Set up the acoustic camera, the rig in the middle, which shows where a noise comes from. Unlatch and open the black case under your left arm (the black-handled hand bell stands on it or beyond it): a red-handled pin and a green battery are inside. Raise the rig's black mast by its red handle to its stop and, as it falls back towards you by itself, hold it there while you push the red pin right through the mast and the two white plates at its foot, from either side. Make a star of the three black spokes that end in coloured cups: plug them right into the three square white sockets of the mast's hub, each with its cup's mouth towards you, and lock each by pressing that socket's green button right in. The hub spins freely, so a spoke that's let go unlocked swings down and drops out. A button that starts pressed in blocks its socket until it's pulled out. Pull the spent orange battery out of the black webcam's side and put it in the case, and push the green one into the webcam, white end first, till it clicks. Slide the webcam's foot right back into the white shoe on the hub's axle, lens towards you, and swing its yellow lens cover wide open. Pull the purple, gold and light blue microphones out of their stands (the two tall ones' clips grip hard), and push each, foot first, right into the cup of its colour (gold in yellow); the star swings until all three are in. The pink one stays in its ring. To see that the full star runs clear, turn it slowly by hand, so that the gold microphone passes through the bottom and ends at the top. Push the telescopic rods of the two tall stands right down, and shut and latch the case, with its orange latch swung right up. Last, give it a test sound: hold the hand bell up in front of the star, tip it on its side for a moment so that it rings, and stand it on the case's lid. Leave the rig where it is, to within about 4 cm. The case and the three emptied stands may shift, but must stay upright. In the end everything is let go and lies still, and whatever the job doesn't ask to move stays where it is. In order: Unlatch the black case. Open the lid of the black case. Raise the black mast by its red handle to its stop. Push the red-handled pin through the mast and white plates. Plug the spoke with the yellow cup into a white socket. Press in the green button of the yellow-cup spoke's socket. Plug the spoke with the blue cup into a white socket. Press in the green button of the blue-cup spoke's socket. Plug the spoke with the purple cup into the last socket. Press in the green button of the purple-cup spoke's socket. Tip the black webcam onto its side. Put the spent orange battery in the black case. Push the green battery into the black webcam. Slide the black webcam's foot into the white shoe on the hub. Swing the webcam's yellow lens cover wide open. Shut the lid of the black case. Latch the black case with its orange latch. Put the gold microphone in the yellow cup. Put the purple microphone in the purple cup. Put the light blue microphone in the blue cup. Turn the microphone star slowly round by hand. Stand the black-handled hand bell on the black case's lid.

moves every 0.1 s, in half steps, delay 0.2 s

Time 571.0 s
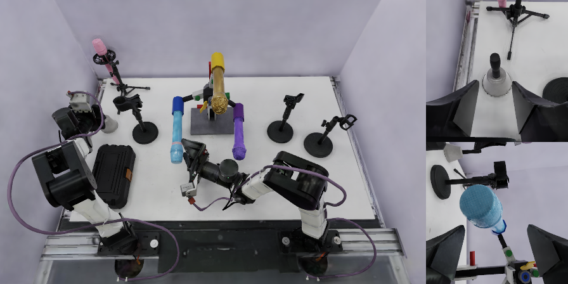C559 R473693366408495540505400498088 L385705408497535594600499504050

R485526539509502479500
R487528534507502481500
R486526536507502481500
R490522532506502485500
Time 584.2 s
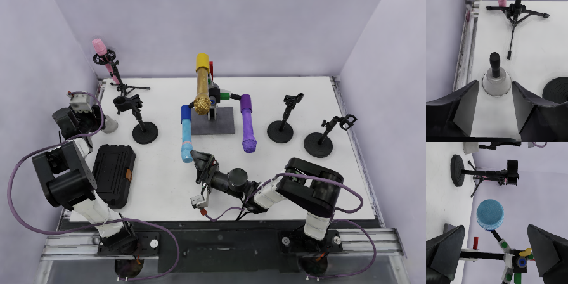C559 R483700356408506540492400498088 L386705408497535594600499504050

hold
hold
R486500512
R477500522
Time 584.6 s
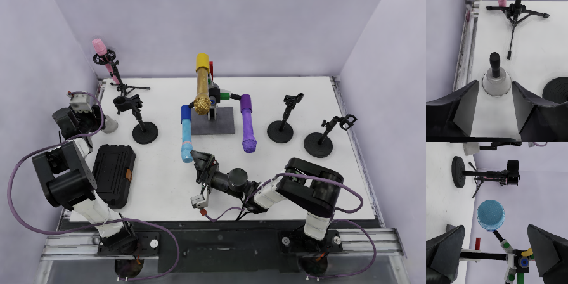C559 R483700356408506539493400499088 L386705408497535594600499504050

R466498534
R462506542499502498500
R468512537498502494500
R477516535495504491500
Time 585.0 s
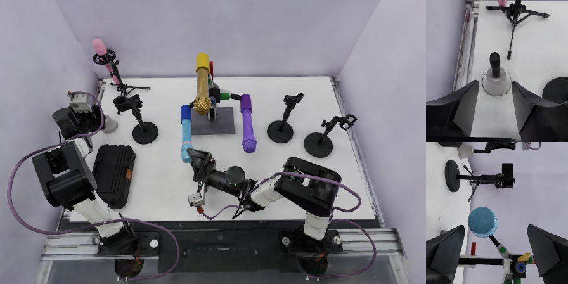C559 R478696357407502537497400497088 L386705408497535594600499504050

R485512529495504491500
R490510522495504491500
R493510519495504491500
R494510518495504491500
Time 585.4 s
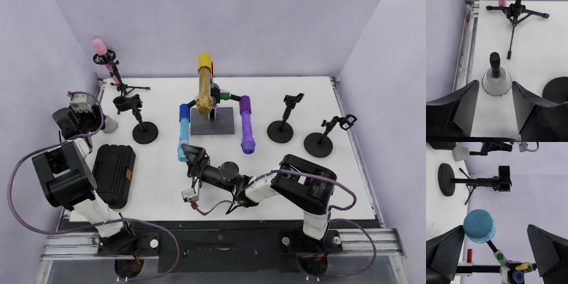C559 R474695360407502537497400497088 L386705408497535594600499504050

R494504515496504493500
R494498515498504494500
R493494514499504496500
R493490514499504496500
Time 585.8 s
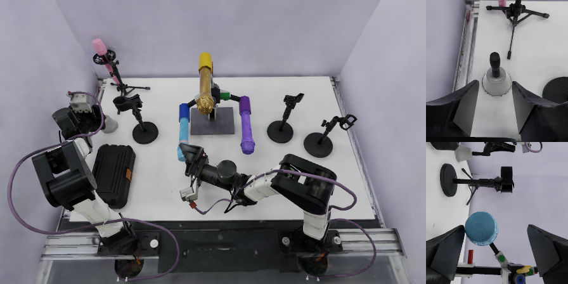C559 R473696360407504537495400499088 L386705408497535594600499504050

R495486512
R495484512
R495482512
R495480512
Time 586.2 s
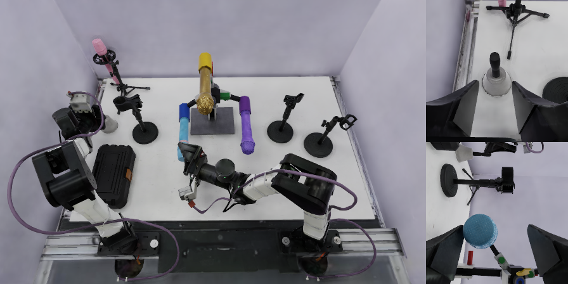C559 R473695361407505537494400499088 L386705408497535594600499504050

R495478512
R493478511
R496480511
R498484510
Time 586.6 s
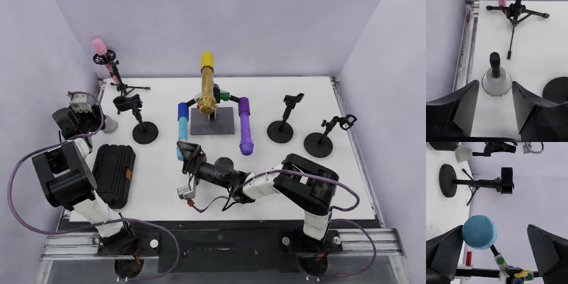C559 R472694361407506537493400499088 L386705408497535594600499504050

R499488508
R499490508
R507498505
R513506502
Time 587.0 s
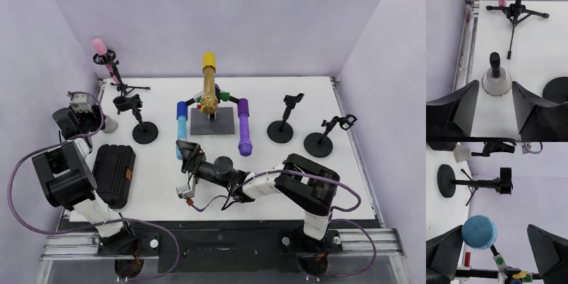C559 R471693361407506537493400499088 L386705408497535594600499504050

R526514494
R539522488
R556522479
R560512475
R557498478
R541490486504504505500
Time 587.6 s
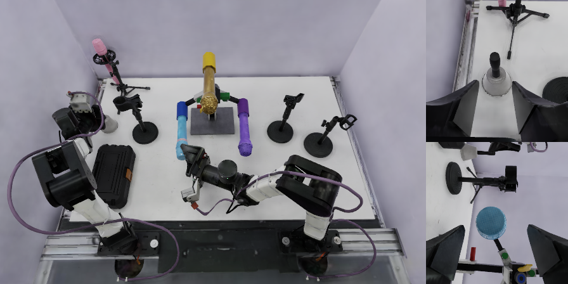C559 R477697358408509537491400501088 L386705408497535594600499504050

R533494490503504503500
R532502491
R535510489
R533508490
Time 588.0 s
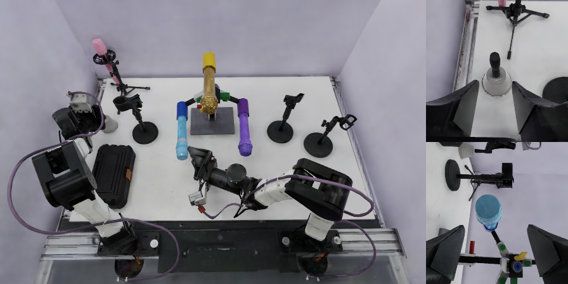C559 R482695356408506538493400499088 L386705408497535594600499504050

R530506493
R528508492
R528508492
R526508494
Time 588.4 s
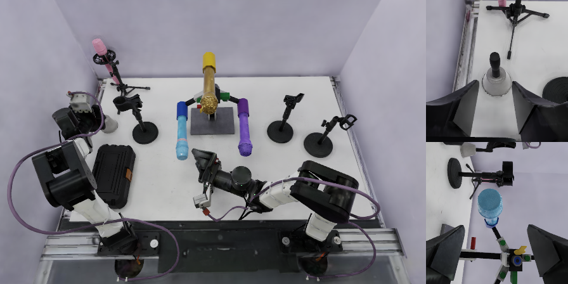C559 R485695354408506538493400499088 L386705408497535594600499504050

R520506496
R516508500
R513510500
R513510500
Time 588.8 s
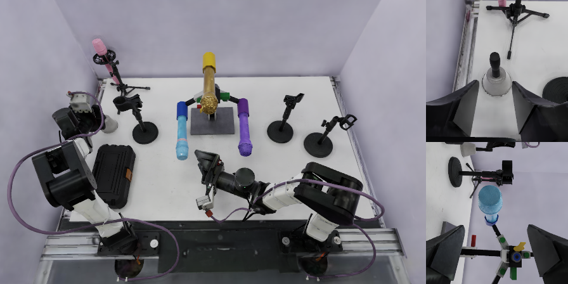C559 R487695353408506538493400499088 L386705408497535594600499504050

R514512501
R511512501
R510510502
R507504502
